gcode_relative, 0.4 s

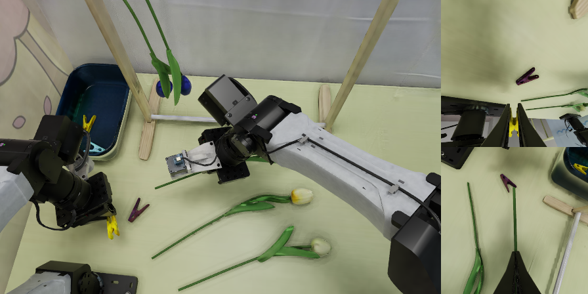R 253 84 91, -12 50 -86, 91 40 11, 3. L 150 274 77, -11 -22 -97, 51 -85 14, 14. Camera 60 -2 715, 36 9 -93, 10 -99 -6

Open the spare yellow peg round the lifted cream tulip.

T1 G91 G1 X-0.3 Y-1.5 Z9.5 A4.8 B3.2 C-1.2 S0.0
T2 G91 G1 X10.3 Y-16.2 Z4.9 A-6.1 B6.0 C13.2 S8.7
